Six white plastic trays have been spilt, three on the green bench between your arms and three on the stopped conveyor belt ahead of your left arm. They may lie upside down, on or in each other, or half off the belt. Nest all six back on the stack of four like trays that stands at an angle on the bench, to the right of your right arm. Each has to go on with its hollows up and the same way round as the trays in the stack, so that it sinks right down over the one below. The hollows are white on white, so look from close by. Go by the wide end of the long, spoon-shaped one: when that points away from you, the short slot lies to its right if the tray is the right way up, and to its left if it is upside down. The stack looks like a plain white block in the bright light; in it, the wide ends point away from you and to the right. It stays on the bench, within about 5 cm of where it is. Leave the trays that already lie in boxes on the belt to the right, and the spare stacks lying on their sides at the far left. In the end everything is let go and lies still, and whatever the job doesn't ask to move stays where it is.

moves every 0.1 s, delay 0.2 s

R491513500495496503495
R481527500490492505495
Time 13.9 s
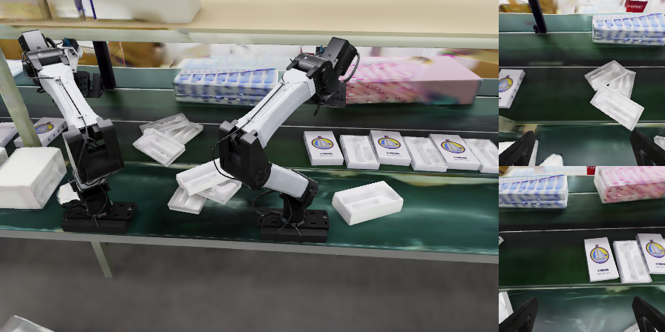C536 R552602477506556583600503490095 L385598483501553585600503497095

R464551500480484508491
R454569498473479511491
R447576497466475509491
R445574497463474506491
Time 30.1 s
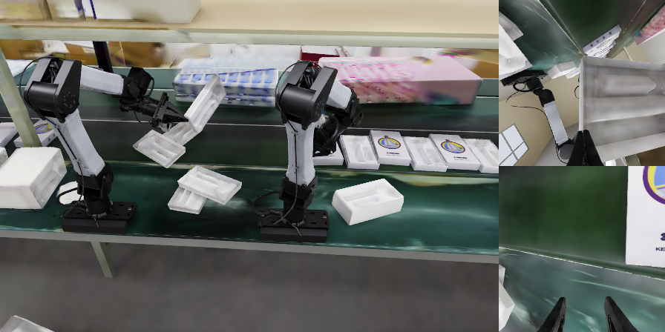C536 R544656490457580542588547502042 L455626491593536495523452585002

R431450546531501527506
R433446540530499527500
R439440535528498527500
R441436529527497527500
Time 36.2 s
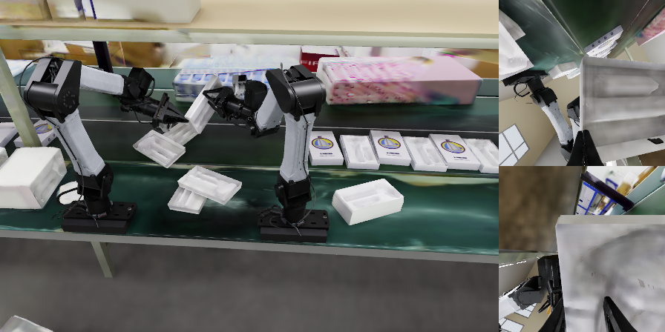C536 R467615511415490552517588545036 L455626491593537494524453585002

R502503500499501499491 L499499502
R502503500499501499495 L499499502
R501503499499500499495 L500499502
R501503499499500500495 L500499502
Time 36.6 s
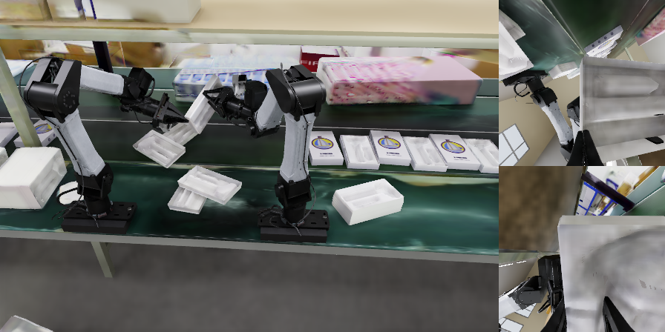C536 R467615511415490552517588545035 L455626491593537494524453585002

R501503499499500499506 L500499502
R500503499 L500499502
R500503499 L500499502
R500503499
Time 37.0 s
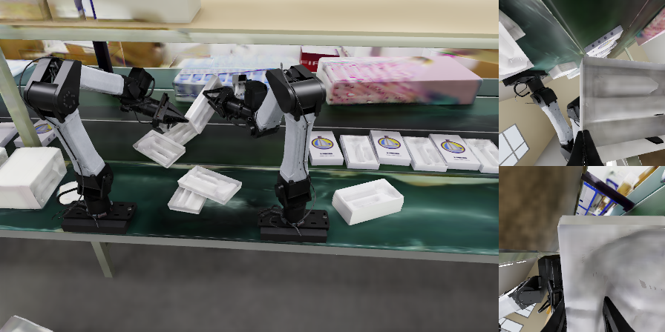C536 R467615511415490552517588545035 L455626491593537494524453585002

R500503499 L500499502
R500503499
R500502499 L500498501
R500502499 L500498501
R500502499 L500498501
R499502499
R499502499
R499502499
R500502499
R500502499
R499502499
R499502499
R500502500
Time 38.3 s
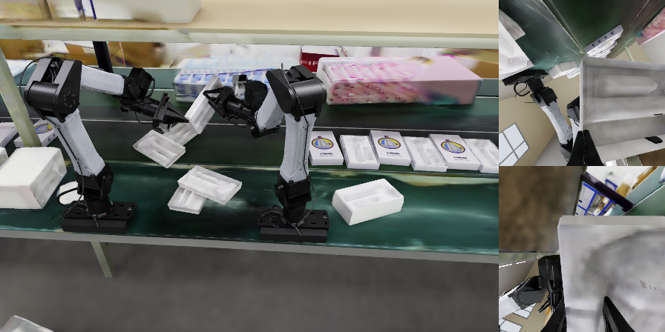C536 R467615511415491552518588544036 L455626491593537494524453585002

hold
hold
R499502499
R499502499
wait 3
L500499501500500500524
L500499501500500500524
L500500500500500500515
R499490502503500503500 L501501497
R499490502503500503500 L501501497
R499490502503500503500 L501501497
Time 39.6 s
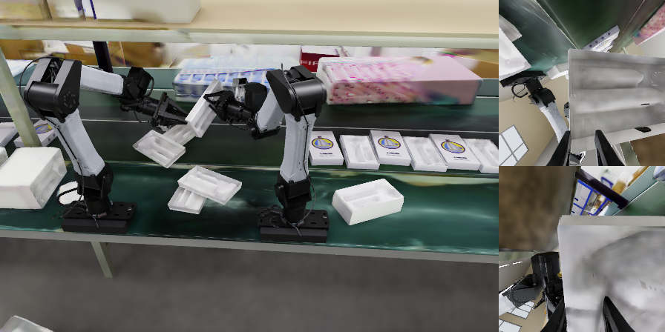C536 R467618511415494553520589542036 L455625492593536496523452585025

R500490502503500503500 L501502497
R500490502503500502500 L501501497
R510493499501501501500 L490501504499501501500
R519497496499502499500 L479500511
R536508496493505493500 L481507505507506507500
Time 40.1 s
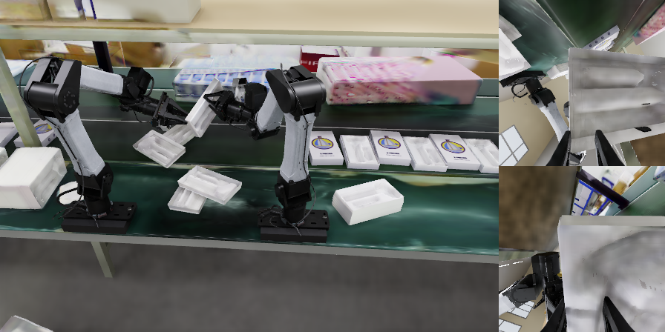C536 R467618511415493553519588543035 L454625492593537495523452584025

R548522495486508487500 L488519493513512513500
R554534494480510483500 L500531473520521521500
R554546492475511481500 L505539466526525527500
R555555488469512481500 L505543463529530530500
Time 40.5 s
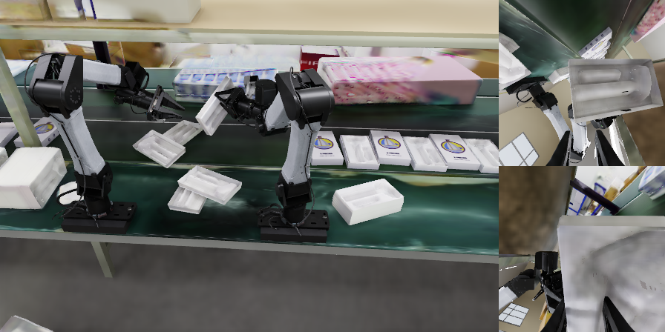C536 R482617512420501560529589536035 L451623494590543495532441574025

R557558484467513481500 L501542466532531530500
R560553479466514483500 L497538469533534529500
R563546475466515484500 L495535471534536528500
R568542467465517484500 L493534473532539527500
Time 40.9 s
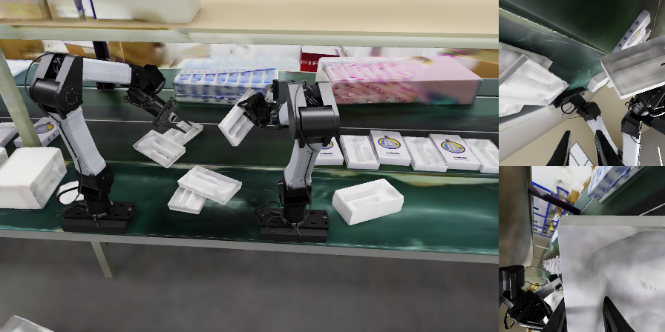C536 R501630511434531568547588506035 L456633483573566484566436539025

R572542460463518484500 L491534474531540527500
R575540450461520484500 L488532476528540525500
R576538442460520485500 L487531478526540525500
R573534434459519486500 L485527485520533522500
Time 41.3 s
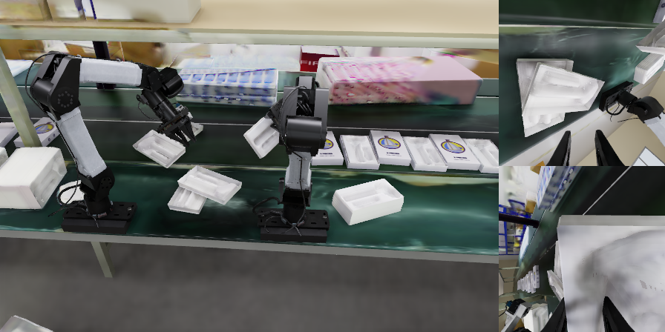C536 R523637506453556568555579473035 L458639474553583483583445495025

R571531429458519488500 L485524491516527519500
R567526425458517489500 L484520498510517515500
R565521423460515490500 L485516501506509512500
R563518421462513492500 L487513502503505509500
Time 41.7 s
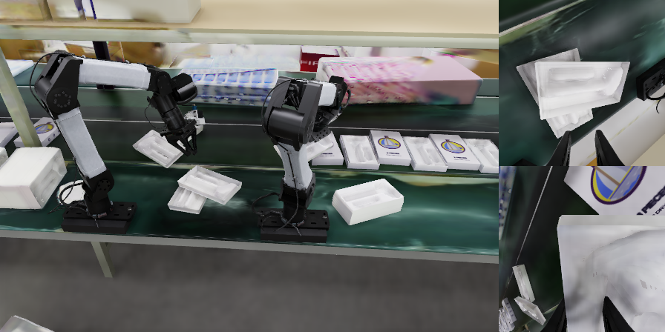C536 R550645492479582553551555434035 L458643468536592486582462457025

R561517421463511493500 L489512501501503508500
R555516425466508494500 L490511500501503507500
R549515430469506496500 L490511500500502507500
R536511441475503497500 L491509499500502506500
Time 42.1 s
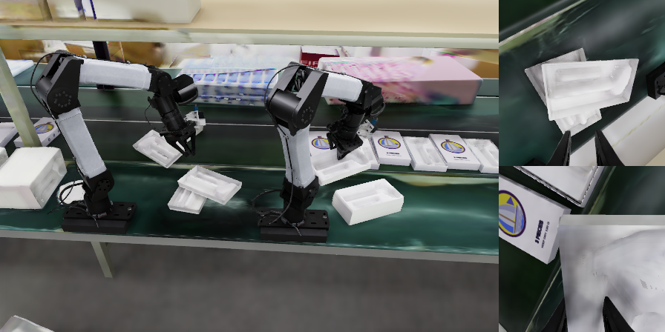C536 R578651470497597522537522410035 L456645469532594488581466452025

R524508452480501499500 L493506499500501505500
R509503468486499500500 L496504498
R500499480491498501500 L498502498
R495497487494498502500 L499501499
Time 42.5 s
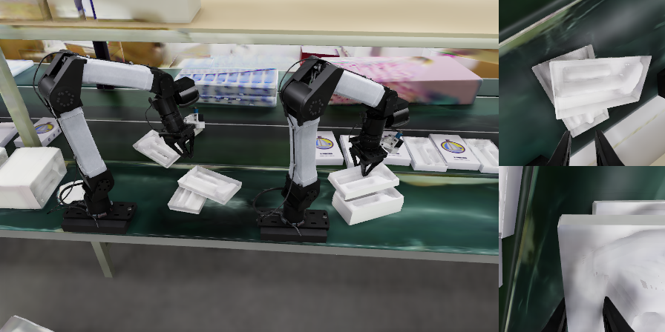C536 R589654458502600506532505405035 L454646469527595488582470451025

R494497489495498502500
R494497489495499503500
R494497490495499503500
R494498491496500503500
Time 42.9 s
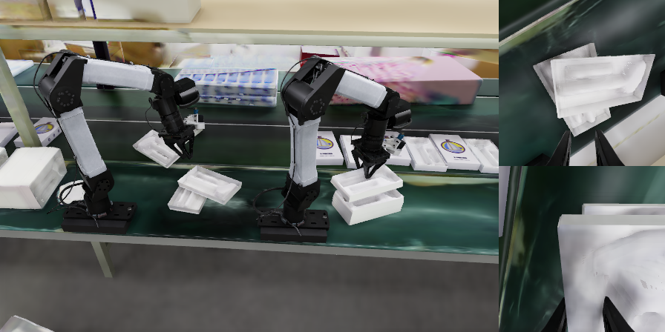C536 R590654456503600503534502406035 L454647469526596488582471451025

R494499494497500502500
R495500496
R497500498
hold
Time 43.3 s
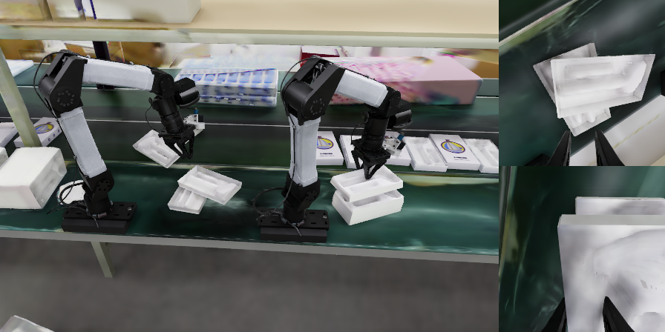C536 R589654454501600500534499406035 L454647469526596488582471451025

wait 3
R503501501 L495505498
R507502501 L490509497
R510505501 L486517496499500499500
R514507501 L485520498
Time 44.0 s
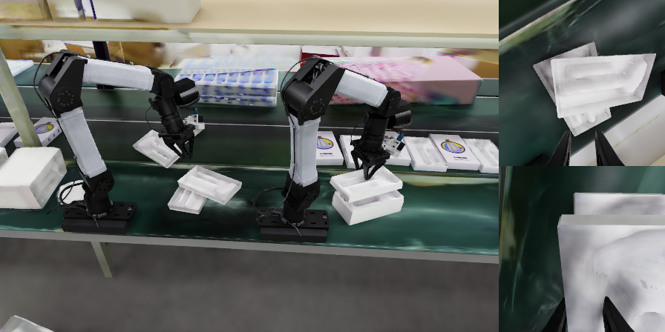C536 R589654454500600499534499406035 L453648469525596487582472451025

R515509502501501500500 L490521501502501495500
R515509503 L495522502503502494500
R512506504 L501513504503502494500
R510507505 L504510505503502494500
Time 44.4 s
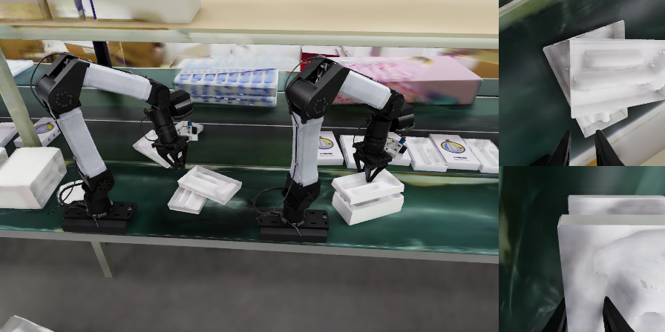C536 R591656453498600498533499406035 L447657466522596484584473453025

R509509504 L506510506503502495500
R507508504 L504509504502501496500
R505511503 L503510502501501497500
R503513502 L503510503501501497500
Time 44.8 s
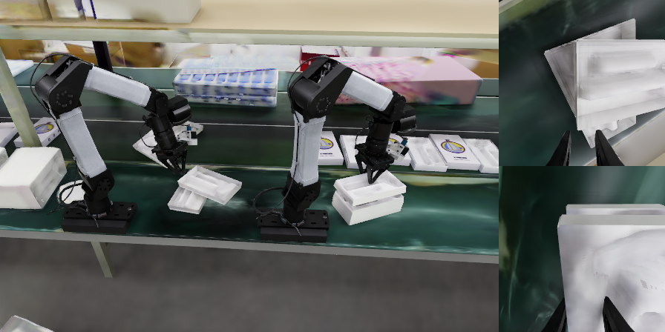C536 R593657453500600499533499406035 L447661467524596485583472451025

R501516501 L502512502
R500517500 L502512502
R500515501 L502509502
R501513501 L503508502
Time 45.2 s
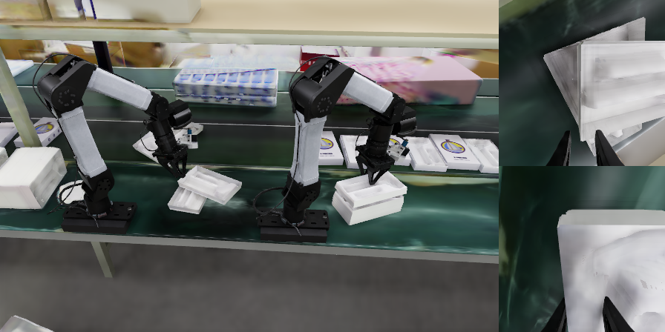C536 R593660454501600499533499406035 L447664467525596485582471451025

R501513501 L503508502
R500513501 L502508502
R500513500 L502506501
R500512500 L502503501
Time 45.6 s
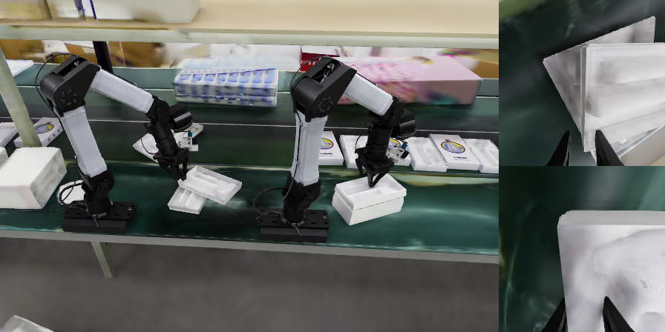C536 R593661454501600499533499406035 L447667467525596486582471451025

R500511500 L502501501
R499509501
R499508500
R499508500
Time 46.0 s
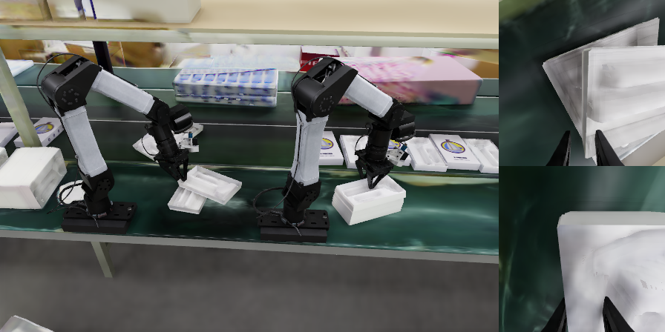C536 R594663454501600500533499406035 L447667467525596486582471451025

R499508500
R498508500
R498506500
R499503501
